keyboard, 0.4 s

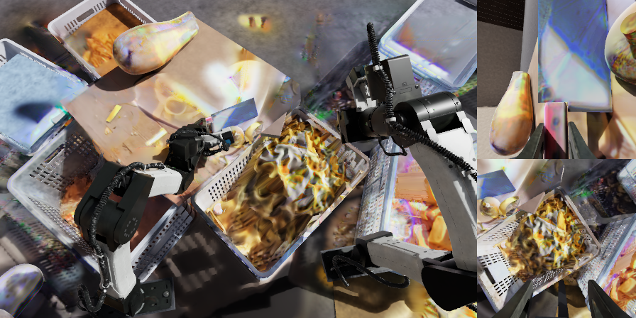R 236 596 334, -9 89 45, 98 1 19, 54. L -136 808 464, 18 38 91, 17 90 -41, 24. Camera 1227, -3 92 39, 100 3 0

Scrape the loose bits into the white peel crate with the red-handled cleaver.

L> d16 f2 s47 i1 q1 x24
